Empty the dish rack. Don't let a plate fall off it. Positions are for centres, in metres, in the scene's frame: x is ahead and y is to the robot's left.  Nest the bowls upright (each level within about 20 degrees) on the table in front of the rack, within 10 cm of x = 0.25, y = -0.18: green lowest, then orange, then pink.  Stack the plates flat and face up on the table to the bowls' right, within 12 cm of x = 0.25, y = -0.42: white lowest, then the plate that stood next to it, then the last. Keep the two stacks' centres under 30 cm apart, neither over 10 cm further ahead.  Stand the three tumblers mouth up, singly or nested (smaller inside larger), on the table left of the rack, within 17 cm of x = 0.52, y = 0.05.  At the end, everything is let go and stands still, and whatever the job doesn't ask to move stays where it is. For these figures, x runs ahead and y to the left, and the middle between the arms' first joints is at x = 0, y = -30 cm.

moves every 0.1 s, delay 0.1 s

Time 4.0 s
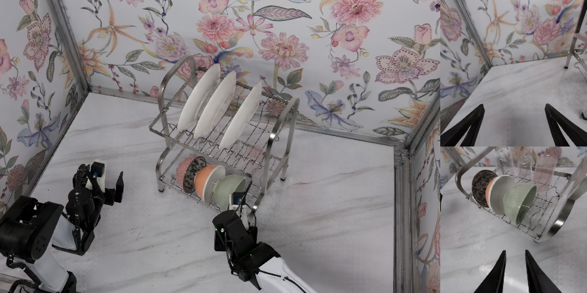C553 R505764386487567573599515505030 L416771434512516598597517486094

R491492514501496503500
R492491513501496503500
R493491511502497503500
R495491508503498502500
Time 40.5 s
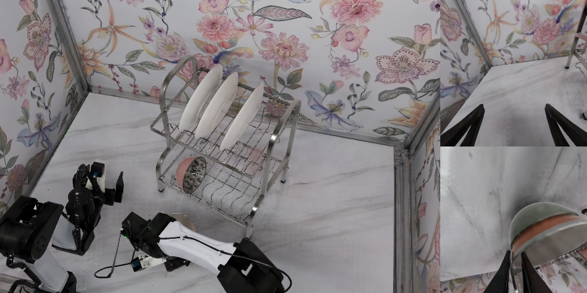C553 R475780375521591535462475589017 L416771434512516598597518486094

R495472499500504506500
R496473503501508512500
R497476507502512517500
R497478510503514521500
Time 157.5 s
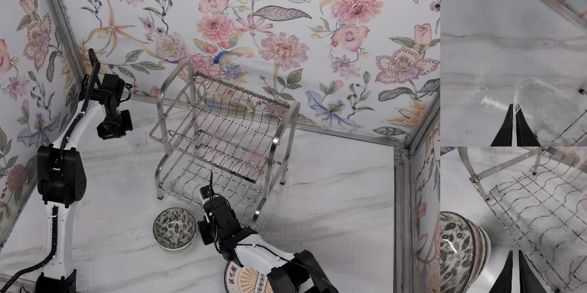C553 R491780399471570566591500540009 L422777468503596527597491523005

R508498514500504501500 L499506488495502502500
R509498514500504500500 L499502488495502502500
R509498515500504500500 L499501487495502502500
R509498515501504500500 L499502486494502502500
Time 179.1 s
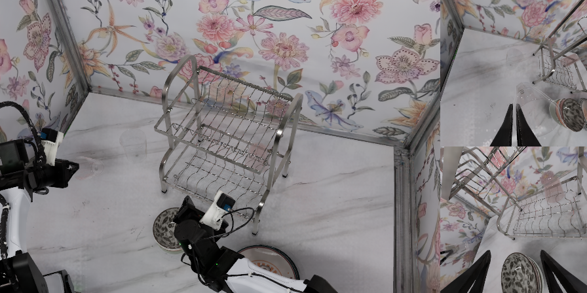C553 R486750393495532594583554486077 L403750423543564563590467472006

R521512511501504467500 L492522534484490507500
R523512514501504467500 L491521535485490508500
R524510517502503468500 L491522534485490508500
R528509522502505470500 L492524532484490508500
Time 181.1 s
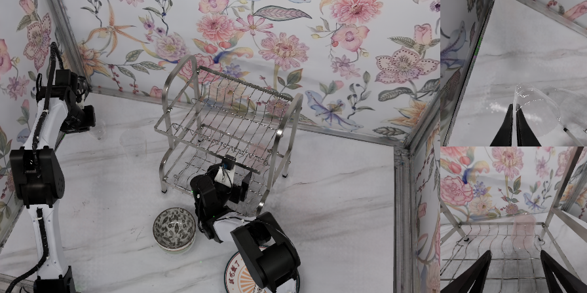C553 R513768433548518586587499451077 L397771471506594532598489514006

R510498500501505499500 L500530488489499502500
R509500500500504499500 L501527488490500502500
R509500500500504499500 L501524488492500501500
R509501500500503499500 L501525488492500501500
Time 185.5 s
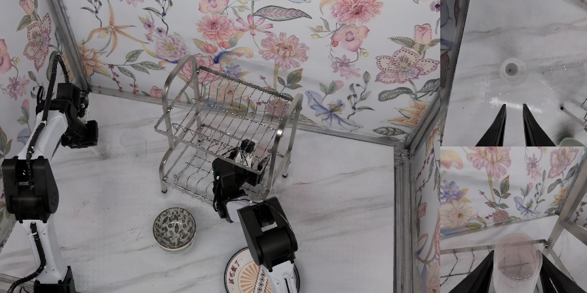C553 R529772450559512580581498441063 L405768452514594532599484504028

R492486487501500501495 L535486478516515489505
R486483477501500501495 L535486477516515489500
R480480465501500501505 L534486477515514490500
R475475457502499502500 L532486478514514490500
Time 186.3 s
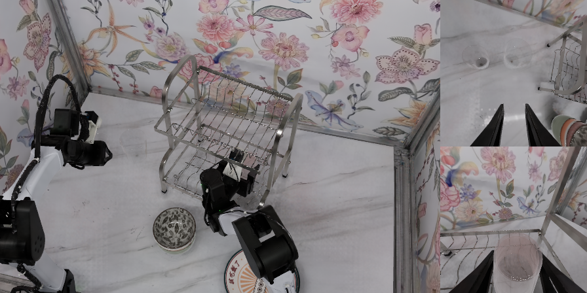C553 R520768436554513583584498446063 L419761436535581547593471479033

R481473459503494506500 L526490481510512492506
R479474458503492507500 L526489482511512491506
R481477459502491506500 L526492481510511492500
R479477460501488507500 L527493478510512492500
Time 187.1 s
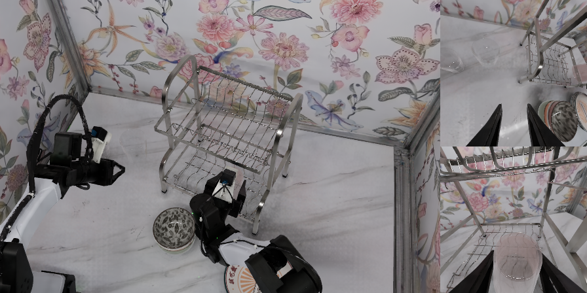C553 R507754414533514593593511466063 L431754422553567553584467458038

R482490471500485507500 L524492481509510491500
R480489473500483508500 L525490481510511491505
R479491474500481509500 L527489481511511490505
R476492471500477510500 L530491475512513489500
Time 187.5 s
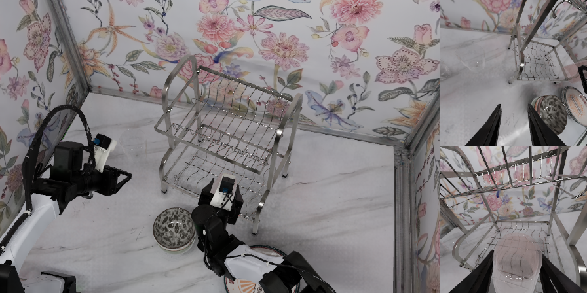C553 R501751407516515598596519481063 L437752415561558554578466447043

R473488470500475511500 L530489474513514489500
R471487471501475512500 L529488478514514488500
R470488471501474512500 L529488480514514488500
R470490471500474512500 L528490480514515488500
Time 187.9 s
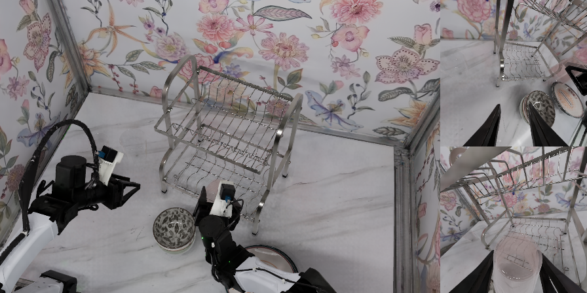C553 R495747400492515599596529504063 L445750406572546551568466435043

R470489470501473512500 L528488479514515488500
R477490477496483530500 L528486479515515488500
R484493483490492548500 L528485478515515488500
R490495489484500562500 L528485478515514488500
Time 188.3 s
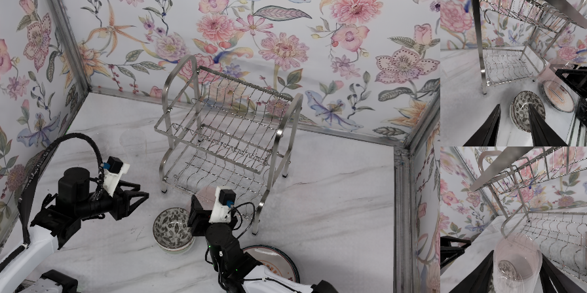C553 R489746395473514595586548517063 L452748399582534546556469423043

R495495491480504570500 L527485478515514488500
R497494491485503553500 L519487485512510490500
R498494492486503551500 L516487486512509491500
R498494492487503548500 L515488486512509491500
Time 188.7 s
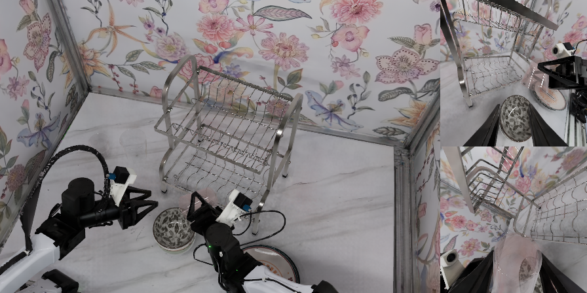C553 R488746394471515594549587502063 L458745394589523540546473415043

R499494492487503547500 L516490484511510492500
R499494492491502535500 L512492489508507493500
R500494492493502531500 L510492490508506494500
R500494493494502528500 L510494490507506494500
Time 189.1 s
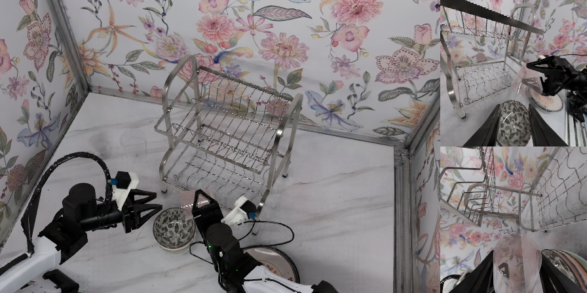C553 R487746394470515594515598489063 L462743391592516536539478411043

R500494493494502527500 L510497490506506495500
R500494493494501526500 L509498491506506495500
R499494493494501525500 L509498492506505495500
R500494493494501525500 L508499491505505495500
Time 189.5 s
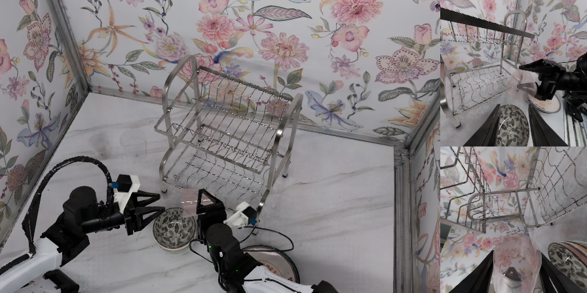C553 R487746394470515594492598482063 L464742388594511533534480408043

R500494493496501520500 L507499492505505496500
R500494493498500514500 L505499495504503497500
R500494493500500509500 L503500497503503498500
R500494493501499506500 L503502497502503498500
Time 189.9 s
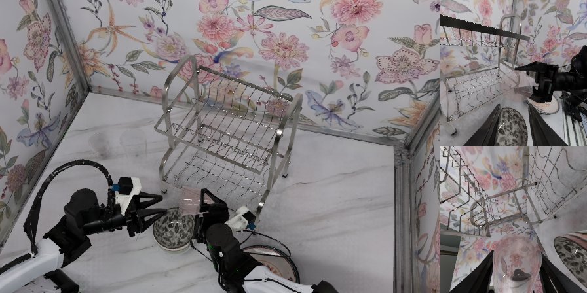C553 R487746394470515594478595478063 L465741387595508531532482407043

R500494493501499504500 L502502497502502498500
R500494493502499503500 L502503497501502499500
R500493494502499503500 L501502497
R499495495 L502500498
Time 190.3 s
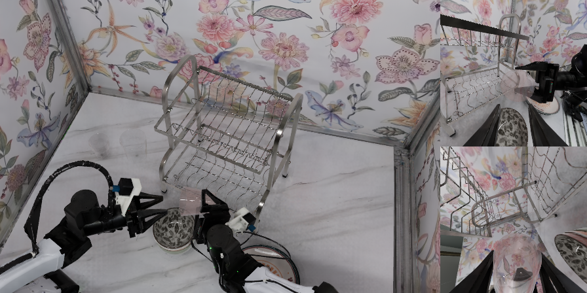C553 R487745393469514594475594478063 L466741387595508530531482407043

R500497498 L501500498
hold
hold
hold
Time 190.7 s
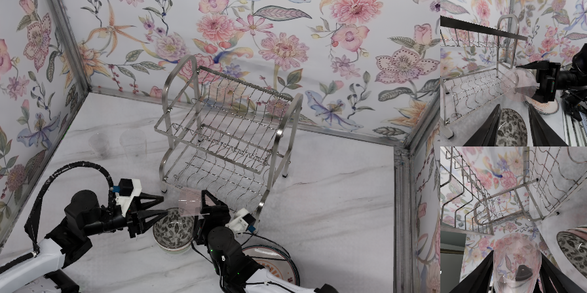C553 R487744392468512594474594479063 L466741387595507529530483406043

hold
R494500496500498499500 L501500500
R488500492500496499500
R482500487500494499500 L502500501
R482500486500494499500 L502499502
R485500488500495499500 L503499503
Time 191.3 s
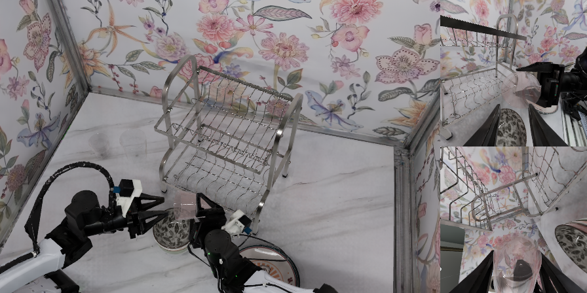C553 R482744389463512592475594477063 L466742386596507528529483406043

R488500491500496499500 L503498504
R490501493500497499500 L502497505
R492501493500497499500 L502495505502498499500
R492501494 L502494505502497499500
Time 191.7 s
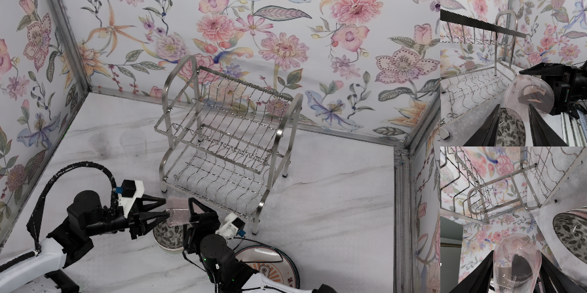C553 R479744386459512590476594476063 L467743386596508527528482406043

R494501496500498499500 L502494505502497499500
R494501496 L501494505502497499500
R494501496500498499500 L500495506501497499500
R494501495 L500495506501497499500
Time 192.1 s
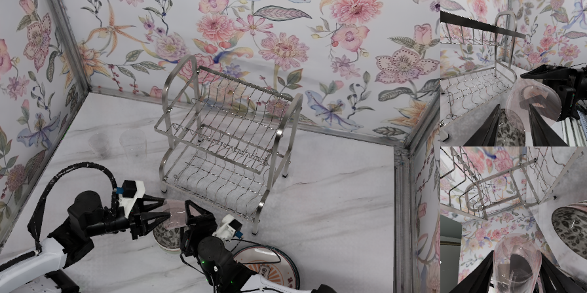C553 R477744384456512589477594476063 L468742386596508527528483406043

R497501498 L500495506
L500495505
L500495503501499499495
L500495502501499499495
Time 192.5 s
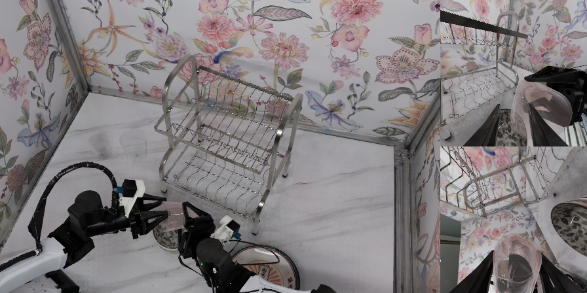C553 R476744384455512589477594476063 L467743387595508529530483406041

L500495501501500499490
L500495501501500499490
L500495500501500499490
L500496501501500500490
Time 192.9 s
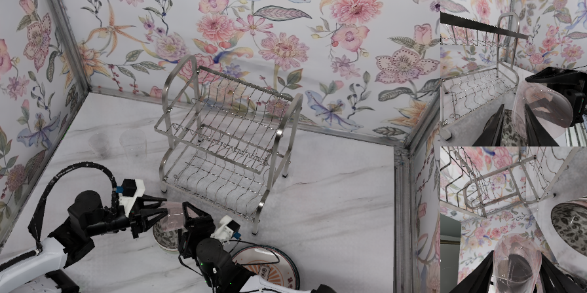C553 R476744384455512589477594476063 L467742387595507530531483406027

L500498500501500500490
L500499500500500500490
L500501500500500500490
L500502500500500500492
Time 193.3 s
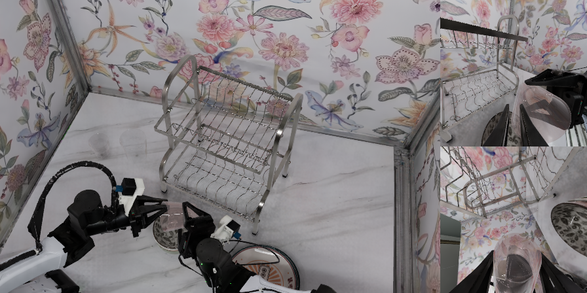C553 R476744384455512589477594476063 L468741387595506530530483406012

L500501500500500500494
L500501499500501500495
L500501499500501500495
L500501499500501500495
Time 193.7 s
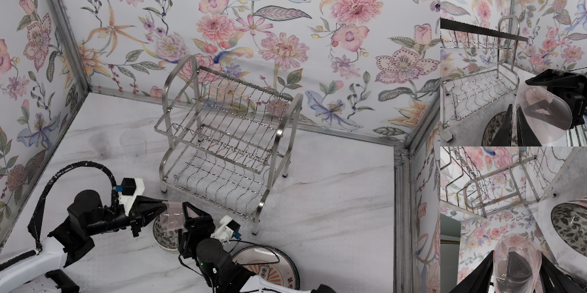C553 R476744384456512589477594476063 L468741387595506530531484406006

L501502498499501500495
L500502498499501500505
L500502499
hold
L500502498
L500502498
L500502499
L500502499
hold
L500502499
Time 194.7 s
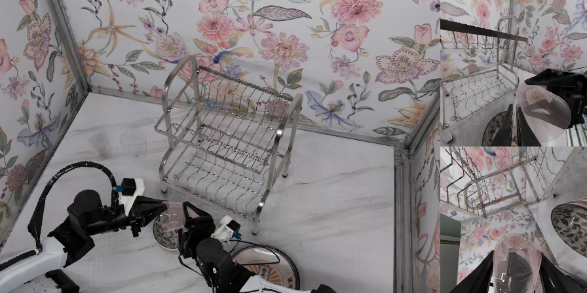C553 R476744384456512589477594476063 L468741387595506530530484406006

hold
hold
hold
R499500500500500500526
R499500500500500500526
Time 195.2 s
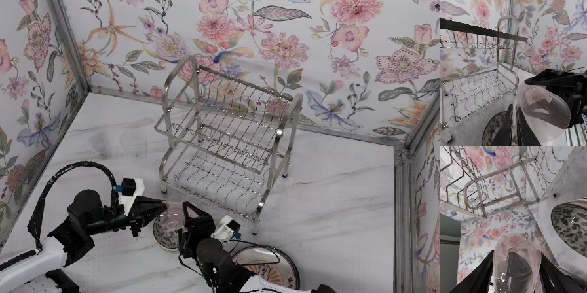C553 R476744384456512589477594476072 L468741387596506529529483406005

R499500500500499500516
hold
hold
hold
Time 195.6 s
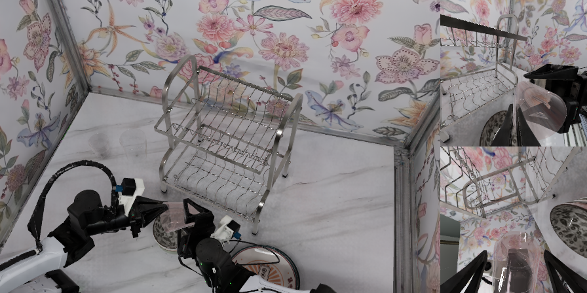C553 R476744384456513589478594476088 L468741387596506529529482406005

hold
hold
R506498504500503501500
R512498509500504500500
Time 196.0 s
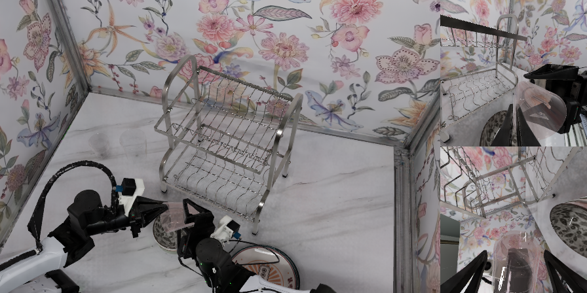C553 R476744384455513589478594475088 L468741387596507529529482406005

R520498514500507499500 L494498499
R528499519500509498500 L488495497
R527500515501508494500 L476494497499498502500
R523500509502505491500 L466494497497498504500
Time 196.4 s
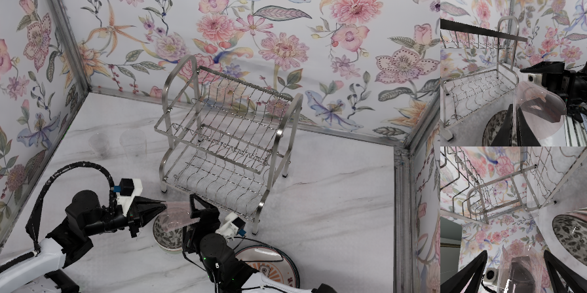C553 R482744389462513592477595477088 L464739387595505531532484406005

R517500500503502487500 L462502503493497508500
R515501495504500485500 L463507507489497511500
R512504494502500487500 L476506504489500509500
R512509494502500485500 L477504504489500509500
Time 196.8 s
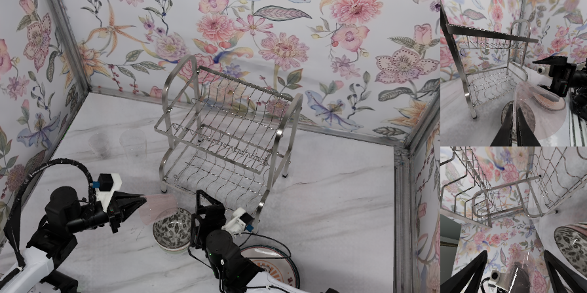C553 R485741389464511593485597483088 L451739392590512542543484411005

R513514493501499483500 L475507506488500510500
R512516493500500484500 L477504507490500509500
R513514492500500484500 L475504509490499509500
R513514492501499483500 L474505507489499509500
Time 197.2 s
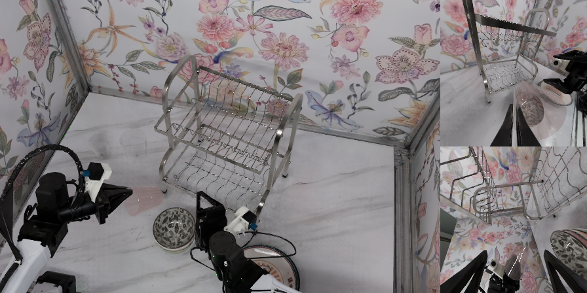C553 R487741388464512593497599486088 L442742398586525545550481416005

R512515493500499484500 L478503504490500507500
R512515492500499483500 L476502506490499508500
R512515492500499482500 L474504506489499508500
R512515493500500485500 L478501504491499506500
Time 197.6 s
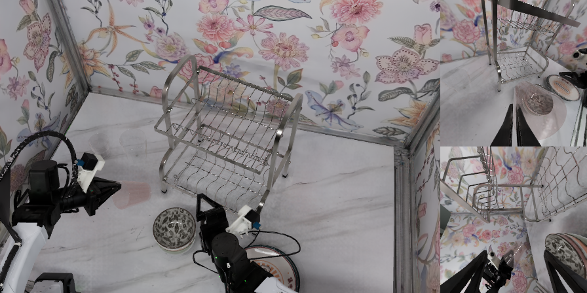C553 R488741386464514592510599489088 L432745405578539549559478422005

R512516492500500484500 L476500505491498507500
R513517492500500483500 L475503506490498508500
R511517492500499484500 L478501506490498506500
R512515492500499483500 L476505511489496509500
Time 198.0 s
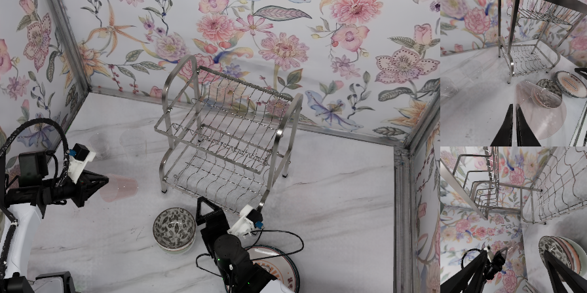C553 R490741384465515592521597492088 L423746411572548550565479427005

R513516491501499481500 L477509513487496511500
R512516492500500484500 L482507511489497509500
R512516492500500484500 L484512516488497511500
R512517492500500482500 L488516518486497513500
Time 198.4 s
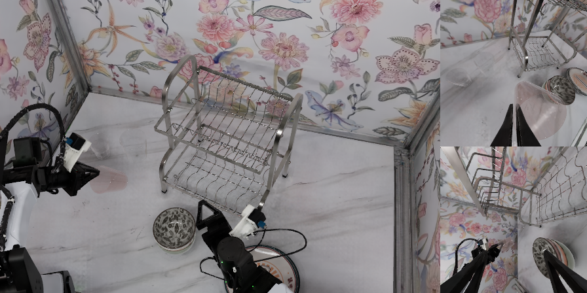C553 R492741382465517592533594495088 L417749417564560548570480431005

R512517493500500485500 L491512516488498510500
R513517493500501484500 L494515519487499512500
R514517492500501483500 L495517520485499514500
R513516493500501484500 L497514519486500512500
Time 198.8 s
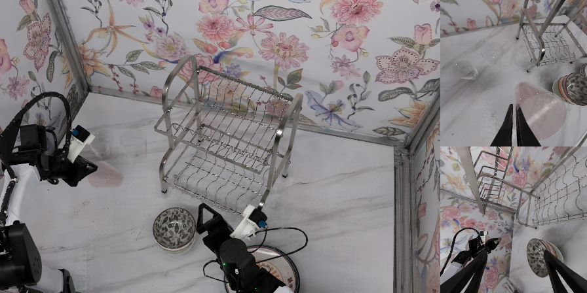C553 R494742381465519592544590498088 L414754426555572542573483434005

R514516492501501483500 L495517521485499513500
R513516492501500482500 L494520520484498515500
R512517493500501484500 L496516517486499513500
R512516492500501484500 L495519518485498514500
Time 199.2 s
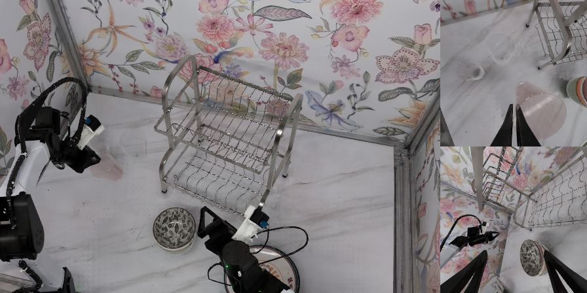C553 R496742379467519592554584502088 L414761437544583534575487435005

R512517491500500483500 L493520518483497515500
R511517492500500484500 L494516515485497513500
R512517491500500482500 L495520513484497513500
R513518491501500481500 L493524509482497514500
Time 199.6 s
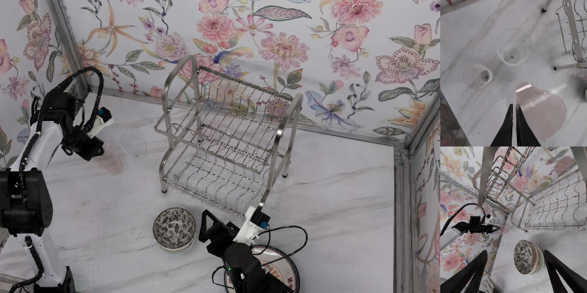C553 R498742378468521592564577505088 L412767446532591526577492436005

R514518489501500479500 L494527508484497512500
R514517490501500479500 L495529502486497509500
R511517492500501482500 L496522490488497506500
R511518493500501483500 L497516489491497503500
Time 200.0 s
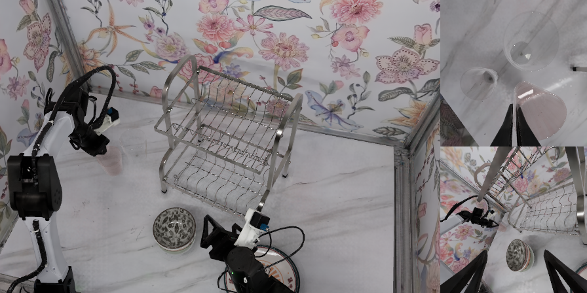C553 R500742376469522593574566509088 L411776451522596518578494438005

R511518493500501485500 L499514489493498502500
R511516493500501486500 L500517489493498501500
R510515494500501487500 L501520488493498501500
R510516494500501486500 L501517487492498500500
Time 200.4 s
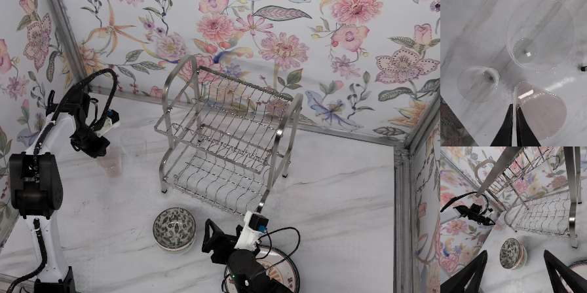C553 R501742374471522593581558512088 L410778452520596519578496438005

R512516493500500484500 L502512488493498500500
R512516492500500485500 L502509488493498500500
R512516492500500484500 L502508487493499500500
R512518492500501482500 L502508486492499500500
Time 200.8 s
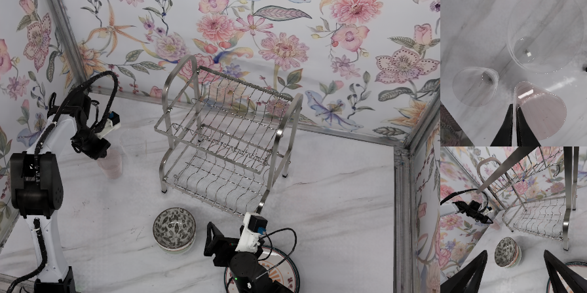C553 R503742373471522593586549514088 L410779452520596519578496438005

R511519493499501483500 L502507486492499500500
R509518495499501487500 L501507486492499500500
R508517497498502491500 L500506488493499500500
R507516497498502494500 L500503492496499500500
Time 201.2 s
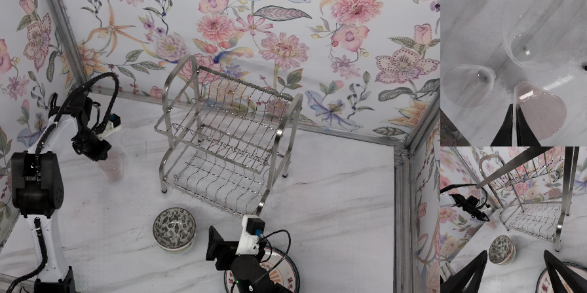C553 R504743372473524593590540516088 L411781450520597515579493439005

R506516497498502495500 L500500496
R506515497498502496500
R505512498498502497500
R503506499
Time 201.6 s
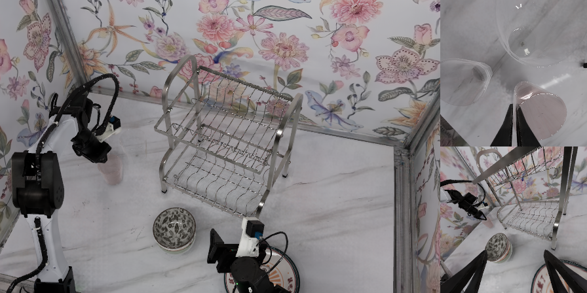C553 R505746371475526593592536515088 L411781448520597513579492440005

R501502500
hold
L500501501
L500503501
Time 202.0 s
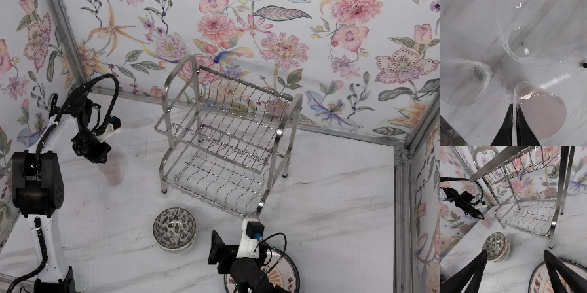C553 R506747371476527593592536514088 L411781448520597513579492439005

L500504501500500500514
L500503502501500500507
L500501503501500500516
L500501503501500500510
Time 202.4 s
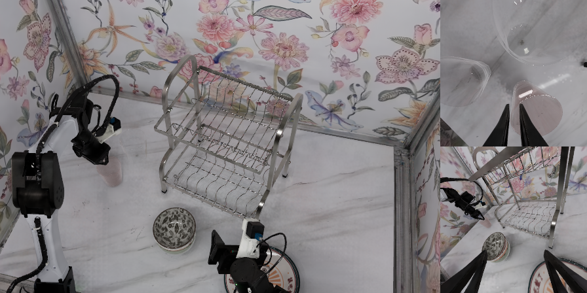C553 R506747371476527593592536514088 L411782448520597512579491440018

L500501503501500500507
L500501503
L500501502
L500501502
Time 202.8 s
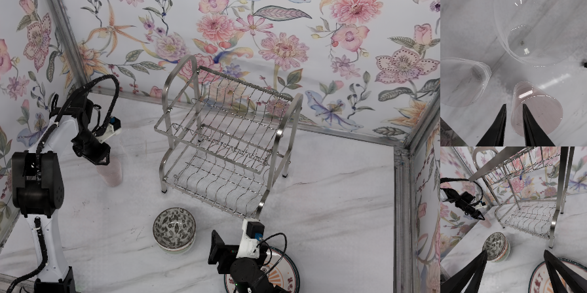C553 R506747371476527593592536514088 L411782448520597513579492439025

L500496501
L500490500
L499476499
L498463498
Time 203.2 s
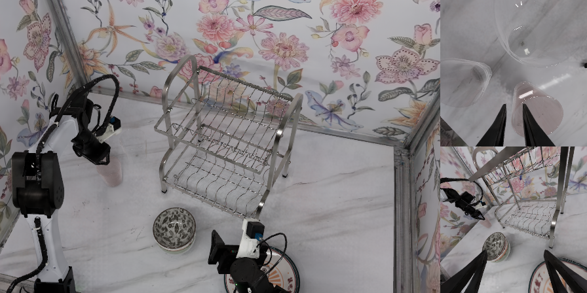C553 R506747371476527593592536514088 L411781448520597512579491440025

L492452492
L487450481
L480449466
L473443459
